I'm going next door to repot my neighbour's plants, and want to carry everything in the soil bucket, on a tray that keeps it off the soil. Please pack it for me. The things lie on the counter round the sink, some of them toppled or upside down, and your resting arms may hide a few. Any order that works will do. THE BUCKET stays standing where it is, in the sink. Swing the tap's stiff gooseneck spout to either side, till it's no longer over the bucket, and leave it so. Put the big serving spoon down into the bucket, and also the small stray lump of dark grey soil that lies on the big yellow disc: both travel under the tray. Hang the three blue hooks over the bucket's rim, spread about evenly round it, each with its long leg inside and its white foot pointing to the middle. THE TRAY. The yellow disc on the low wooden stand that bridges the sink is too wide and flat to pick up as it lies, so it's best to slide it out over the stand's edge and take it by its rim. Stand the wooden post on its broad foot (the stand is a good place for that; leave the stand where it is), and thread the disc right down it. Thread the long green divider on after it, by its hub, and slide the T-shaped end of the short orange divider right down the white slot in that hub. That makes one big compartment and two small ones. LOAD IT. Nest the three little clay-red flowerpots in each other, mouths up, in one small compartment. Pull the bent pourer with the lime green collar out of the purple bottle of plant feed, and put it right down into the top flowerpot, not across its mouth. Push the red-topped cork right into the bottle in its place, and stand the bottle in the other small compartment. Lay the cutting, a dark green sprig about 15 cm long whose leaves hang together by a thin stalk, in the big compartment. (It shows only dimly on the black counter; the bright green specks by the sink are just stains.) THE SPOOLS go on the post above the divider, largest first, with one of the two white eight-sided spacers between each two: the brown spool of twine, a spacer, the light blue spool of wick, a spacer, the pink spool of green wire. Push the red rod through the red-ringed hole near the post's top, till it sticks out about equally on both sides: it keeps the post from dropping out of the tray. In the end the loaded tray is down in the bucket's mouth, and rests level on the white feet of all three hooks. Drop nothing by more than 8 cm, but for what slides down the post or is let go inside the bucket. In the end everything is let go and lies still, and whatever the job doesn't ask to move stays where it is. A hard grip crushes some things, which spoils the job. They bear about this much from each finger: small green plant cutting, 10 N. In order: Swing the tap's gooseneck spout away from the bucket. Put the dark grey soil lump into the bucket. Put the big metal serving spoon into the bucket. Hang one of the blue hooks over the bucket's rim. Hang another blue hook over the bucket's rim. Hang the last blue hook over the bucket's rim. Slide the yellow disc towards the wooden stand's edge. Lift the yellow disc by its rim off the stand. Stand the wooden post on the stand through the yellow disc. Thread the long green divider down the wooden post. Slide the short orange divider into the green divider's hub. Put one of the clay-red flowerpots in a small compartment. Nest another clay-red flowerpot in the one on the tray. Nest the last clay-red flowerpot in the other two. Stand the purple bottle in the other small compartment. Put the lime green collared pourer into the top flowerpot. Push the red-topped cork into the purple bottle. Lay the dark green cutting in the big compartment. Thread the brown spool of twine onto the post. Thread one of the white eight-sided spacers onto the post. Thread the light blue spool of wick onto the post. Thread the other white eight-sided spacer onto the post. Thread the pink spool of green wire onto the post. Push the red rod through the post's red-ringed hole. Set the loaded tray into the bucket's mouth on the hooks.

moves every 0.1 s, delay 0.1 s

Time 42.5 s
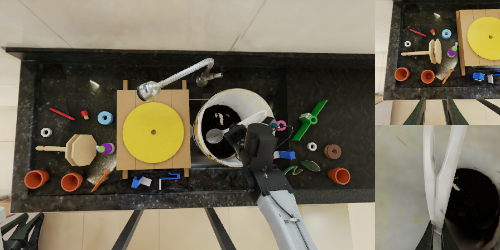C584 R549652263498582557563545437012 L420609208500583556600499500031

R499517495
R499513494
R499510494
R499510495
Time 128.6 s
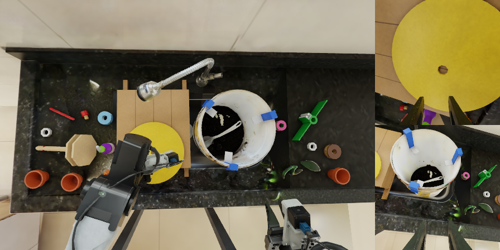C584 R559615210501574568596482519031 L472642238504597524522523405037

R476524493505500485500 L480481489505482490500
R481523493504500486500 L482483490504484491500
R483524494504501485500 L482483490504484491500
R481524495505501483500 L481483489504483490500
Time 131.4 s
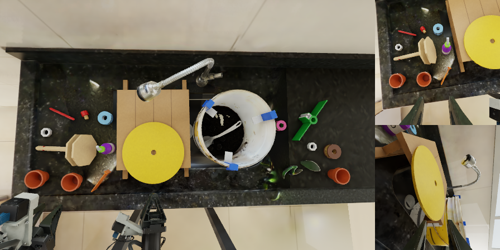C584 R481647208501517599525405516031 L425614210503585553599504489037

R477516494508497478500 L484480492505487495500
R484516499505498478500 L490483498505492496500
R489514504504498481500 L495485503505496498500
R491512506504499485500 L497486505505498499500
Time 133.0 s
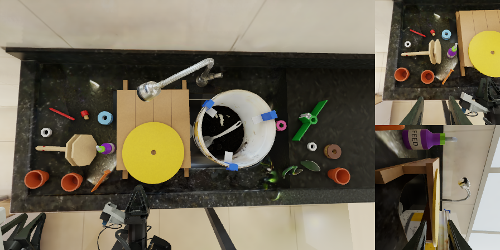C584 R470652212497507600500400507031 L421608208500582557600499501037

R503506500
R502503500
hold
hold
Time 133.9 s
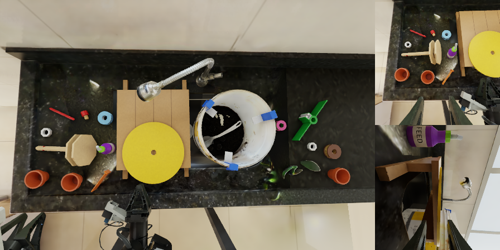C584 R471653215500506600499400506031 L421608208500582557600499501037

R498500513499499501500
R495500511
R494500510499497501500
R495500510500497501500
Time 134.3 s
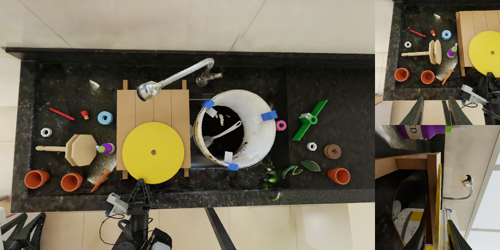C584 R472653219502506600500400506031 L421608208500582557600499501037

R495502507500497500500
R495502507499497500500
R495501507499497500500
R495500508500497500500
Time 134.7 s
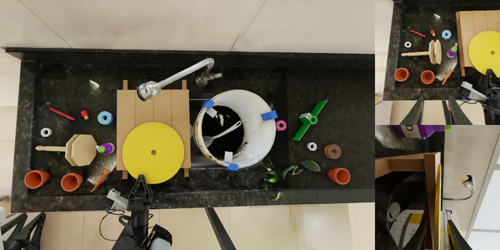C584 R472653222502506600500400506031 L421608208500582557600499501037

R495500505500497500500
R495502501499497499500
R495501499499497499500
R495501499499497500500
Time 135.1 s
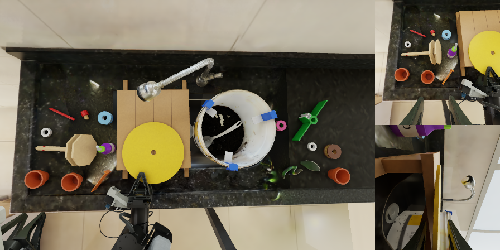C584 R472653223502506600500400506031 L420609208500582557600499501037

R495501499499497500500
R495501499
R496500499
R497499499
R498498500
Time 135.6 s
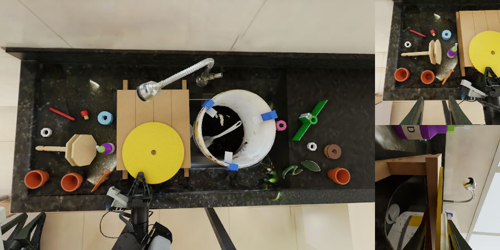C584 R471654223500507600499400507031 L420609208500582557600499501037

R499498500
R500498500
R500498500
R500497500
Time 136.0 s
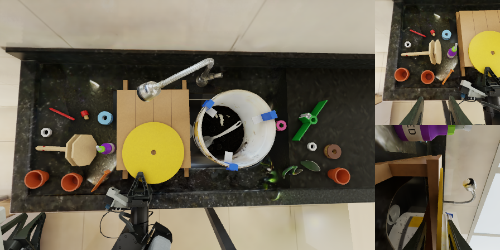C584 R471654223499507600499400507031 L420609208500582557600499501037

R500498500
R500498500
R500498500
R500498500
R500498500
R500498500
R500498500
R500498500
hold
R500498500
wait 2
R502488499501500500469
R503479497501499500469
R503472497501499500491
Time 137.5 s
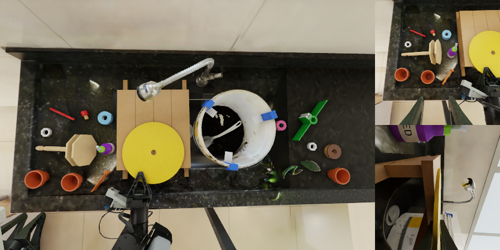C584 R471650223499506600502400506005 L420609208500582557600499501037

R503475498
R500472499500500500500
R499468500
R499474500
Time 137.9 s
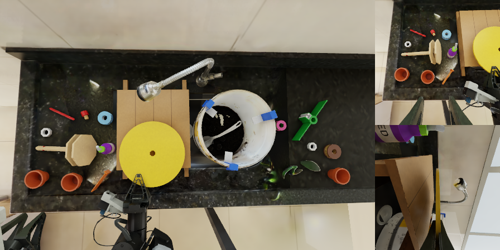C584 R471641223499507600500400507005 L420609208500582557600499501037

R501482500500500499496
R502494499
R502499499
R502500499
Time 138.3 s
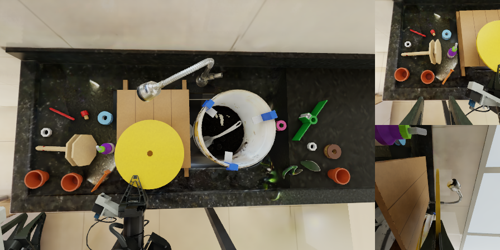C584 R470636224498507600501400507005 L420609208500582557600499501037

R502501499
R502500499
R502500499
R502500499
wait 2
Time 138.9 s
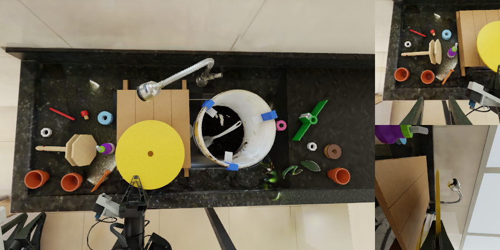C584 R471636223499507600500400507005 L420609208500582557600499501037

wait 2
R513492499501503500496 L497505503499497497500
R527485498501506500496 L494510507498493494500
R536479497502509501496 L492514509498490491500
R531481498502509502496 L494512507499491492500
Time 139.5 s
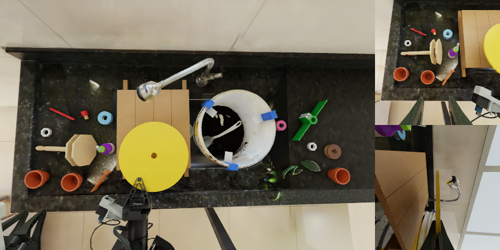C584 R476632221500506600500400506005 L419612210500583555600496506037

R534483497501509501496 L495510506499491491500
R537483493501509499496 L496510506499490490500
R540480491501509499496 L495511507499489489500
R532485493501508498496 L497507506500491490500
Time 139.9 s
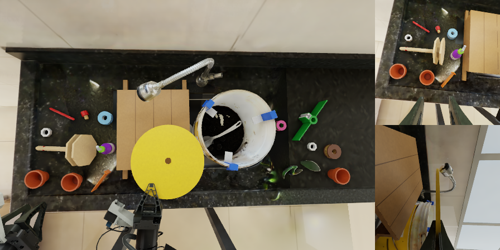C584 R486625219507505600501400504005 L416616212501585553598489516037

R532485493501508498496 L497507506500491490500
R534485492500507497496 L496507508500490490500
R539481490500508498496 L495508510500489489500
R530485493500507499496 L497505508501491491500
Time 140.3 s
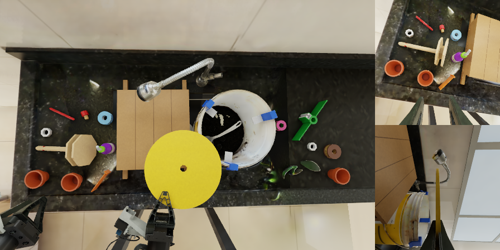C584 R496618215512503599501400503005 L414620213502586551595482526037

R529487493501507499496 L497504508501490490500
R532488491500507498496 L496505509501489490500
R537484490500507497496 L494509510500488488500
R527487493500506499496 L496505508500491491500
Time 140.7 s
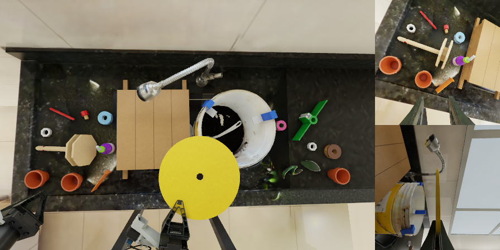C584 R506611211516502599501400502005 L412623215504586550589474537037

R527487493500506499496 L496503508501491491500
R530489492500507497496 L495502511502490490500
R536483490501508498496 L493505512501488489500
R526489493500506497496 L495502511501491491500
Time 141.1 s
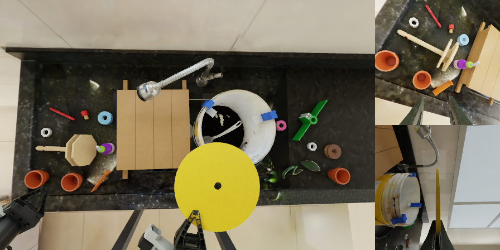C584 R515604208521500598503400500005 L410628216506587548582468547037

R524489491499504497496 L494500512502491491500
R525487489499503496496 L492500515502489490500
R527482488500503498496 L491501516502488490500
R517489493 L489503518502486488500
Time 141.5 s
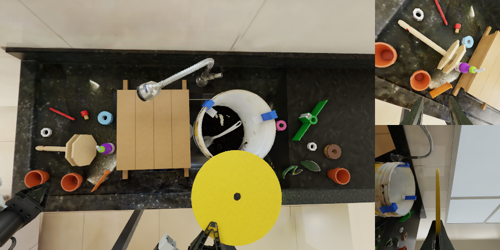C584 R524597204523500597502400499005 L409633218509588546574463557037

R507500498499502497496 L487504519502483487500
R500508502498501496496 L486506521501481485500
R499508502498501496496 L487508520501481484500
R499507502498501496496 L486508521501480484500
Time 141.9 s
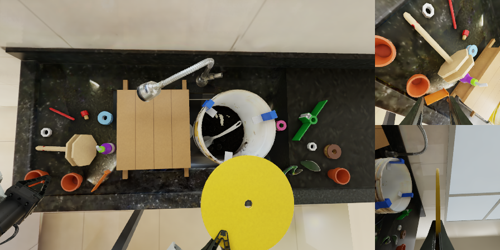C584 R526596203524499597503400498005 L405639221513588545557456570037

R499507502498501496496 L486508521501480484500
R499507502498501497496 L486508521501480483500
R499505501 L486509521501480483500
R500502501 L486509521501479483500
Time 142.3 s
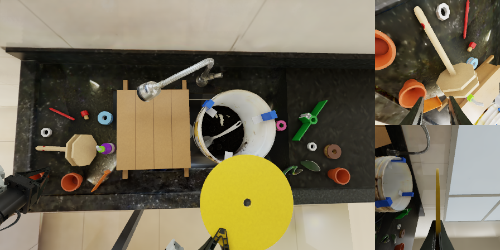C584 R525597203524500597499400500005 L401646225517588545534452581037

L486509521501479484500
L486509521500479483500
L486509521500481484500
L489503518501485488500
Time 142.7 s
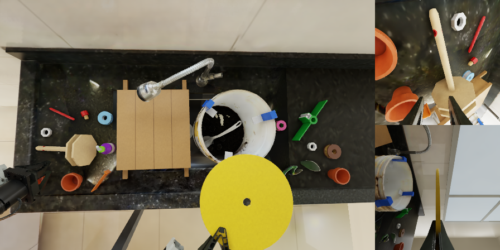C584 R525598203525500597499400500005 L398652229522586545508452587037

L494501517502489491500
L497500518503493493500
L498501518503494494500
L500501516502496495500
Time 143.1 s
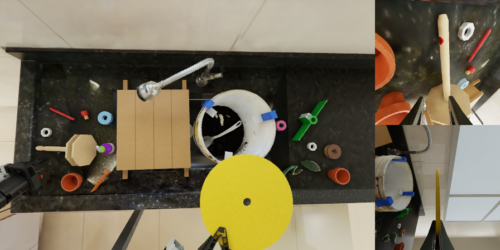C584 R526598203525500597500400500005 L397656232523585547496453588037

L500499516502497496500
L500499517503497496500
L500498517503497497500
L499497515503498498500
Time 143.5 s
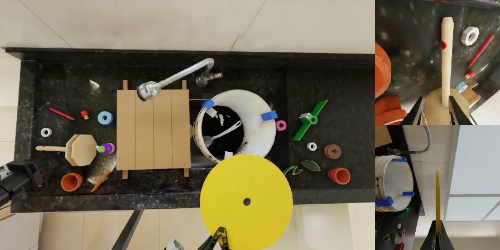C584 R526598203525500597500400500005 L396658233524585547491454588037

L498494515503498499500
L498493514503499500500
L499493513
L500493512
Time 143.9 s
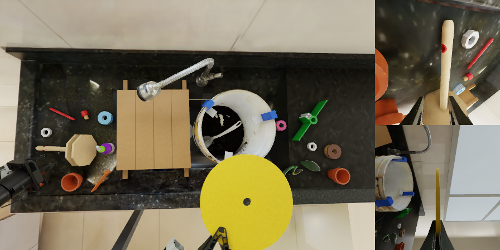C584 R526598203525500597500400500005 L396658234523585548488454588037

L500494512
L500494512503501500500
L502495510
L503497506
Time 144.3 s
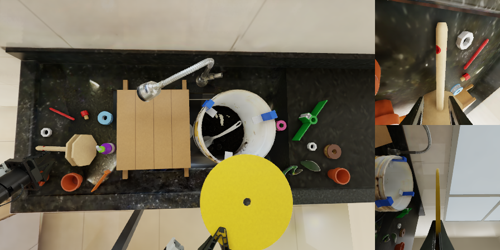C584 R526598203525500597500400500005 L395657236523584549488452587037

L502499503
hold
hold
hold
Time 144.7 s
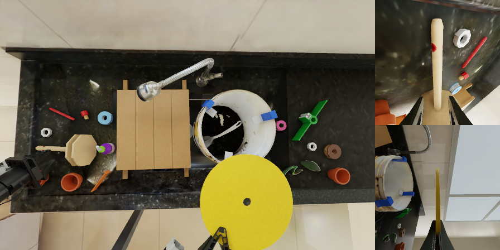C584 R526598203525500597500400500005 L396657237524583550488451587037

hold
L502506505
L503512508
L504513507
L504513505
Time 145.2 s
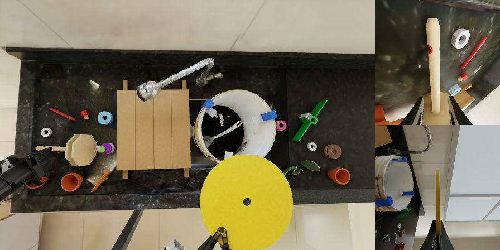C584 R526598203525500597500400500005 L397659239524583550489451586037

L502510506
L502509506
L502509504
L501508503
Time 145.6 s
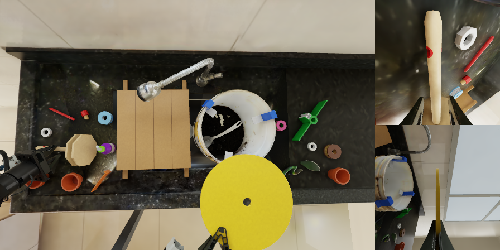C584 R526598203525500597500400500005 L398662241525583550489451586037

L500508503
L500508504
L500507503
L500504501
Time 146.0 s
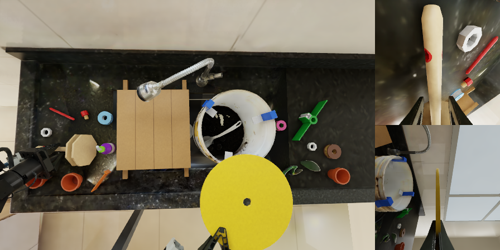C584 R525598203525500597500400500005 L398665242525583551489451586037

L498502499
L498501499
L498501499
L497501499
L498501499
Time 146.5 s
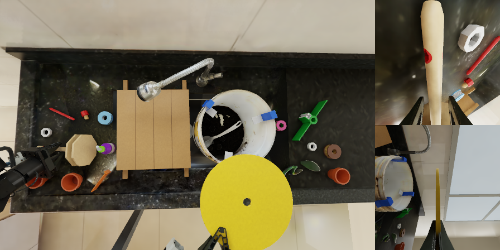C584 R525598203525500597500400500005 L399665242525583550488451586037

hold
hold
L500500500500500501463
L500500500500500501463
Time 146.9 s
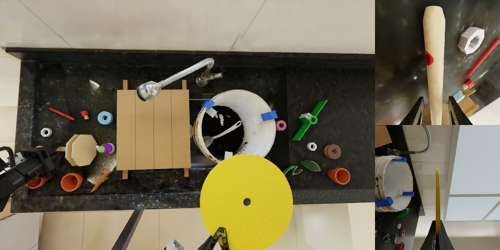C584 R525598203525500597500400500005 L398665242524583550489451587015

L500500499500501500486
L501500499500501500485
L501500499500500500485
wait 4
R508481501501495501496 L501480499501501501490
R517463503503490502496 L501461499502501502490
R527456501504488505496 L502450492503503507490
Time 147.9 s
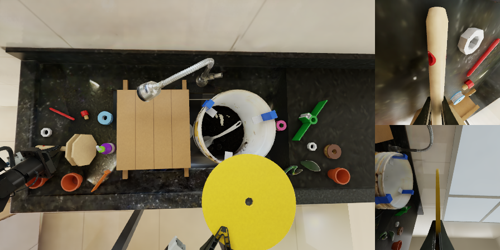C584 R530595204525501597497400502005 L399665240525585547488455588016

R527462500503487503496 L501441491507505512490
R516479500501488500496 L502451490507505511490
R501488500502490501496 L503458486506506513490
R491493501502491501496 L502461485506506516490
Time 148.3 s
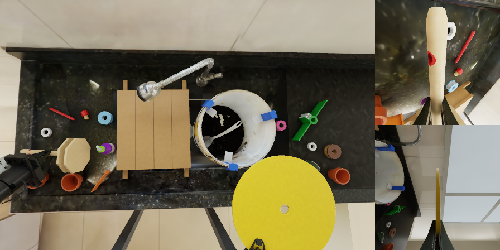C584 R540585203519500598500400500005 L398650238516584552496448585016

R490498501501493500496 L502463487506506515490
R494498500501496500496 L500456489508506518490
R496498500501497500496 L499454486508506519490
R497498500 L500461486506506516490
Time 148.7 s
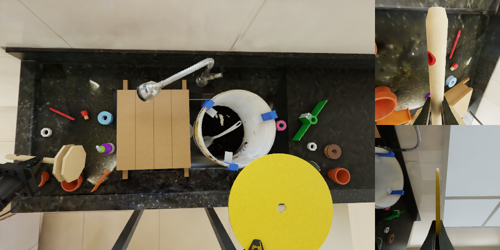C584 R539585203515500599500400500005 L399639234505583556509444582015

R497498499 L502459487506507519490
R498499499 L506459486506508521490
L506469489504506516490
L508469491505506517490
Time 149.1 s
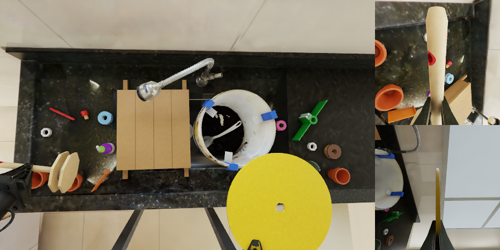C584 R538584204514499599500400499005 L400627231495578562524441577015

L513473490505506520490
L524474489506507523490
L529474490507506525490
L533481490507505524490
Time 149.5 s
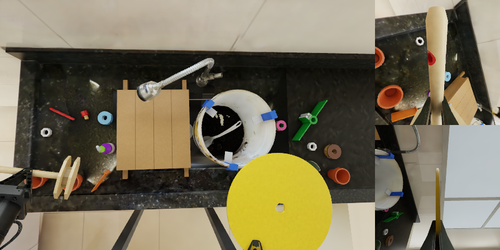C584 R538584204514499599500400499005 L409620229485571569542442569015

L533489489507503523490
L522494489505501518490
L521495491504500517490
L525495494505500519490
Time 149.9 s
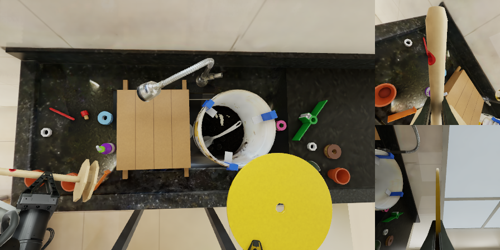C584 R538584204514499599500400499005 L421618228477562575557446562015

L524495495505500517490
L523498496504499519490
L523499499504499521490
L518500499503499518490
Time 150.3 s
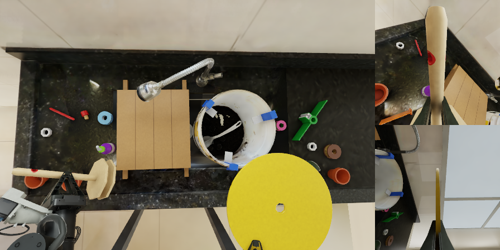C584 R538584204514499599500400499005 L434617229473551581570452553015

L517503499502499519490
L521504501503499521490
L519504500502499519490
L519505499501499520490
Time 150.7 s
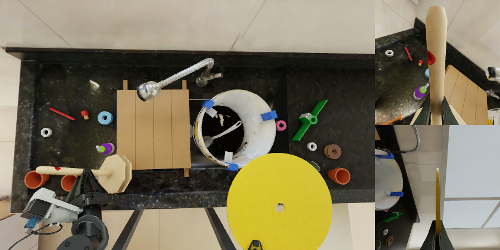C584 R538584204514499599500400499005 L445617231470541586579460547016

L521504501503498521490
L521504501502499519490
L520505502502498519490
L521500506505498519490
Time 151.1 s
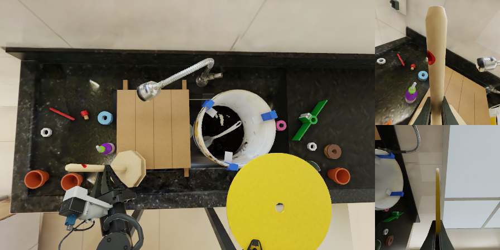C584 R538585204514499599499400499005 L456617233467529590586469541016

L524499508505498519490
L525503510502499521490
L527501515503499522490
L522497514503499519490
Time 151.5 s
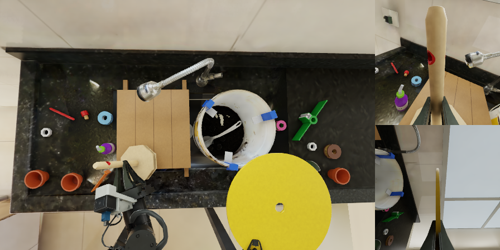C584 R538585204514499599499400499005 L467619237466515593591479536016

L522499514502499520490
L521500514502500519490
L523501514501500518490
L517502510499500515490
